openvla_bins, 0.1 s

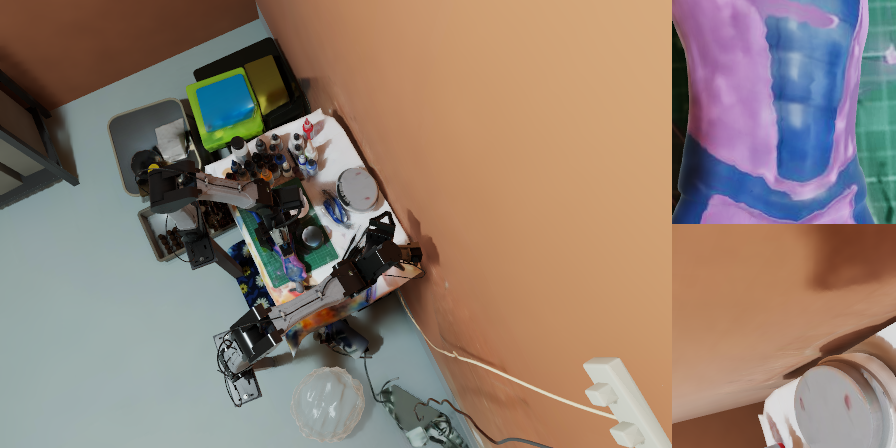R 133 8 1288, 32 -63 71, -4 74 67, 86. L -159 56 1464, 18 65 74, -92 38 -11, 87. Camera 1450, 0 -27 -96

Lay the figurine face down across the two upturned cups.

128 128 128 128 128 128 238 128 128 128 128 128 128 239
